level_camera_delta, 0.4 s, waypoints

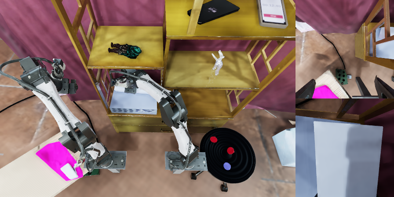R -119 870 575, -27 89 37, 8 -36 93, 51. L -389 672 444, 1 87 49, 100 0 -3, 92. Camera 983, -1 87 49, 100 1 0

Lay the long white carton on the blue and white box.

R500500500500500500540 L500500500500500500500
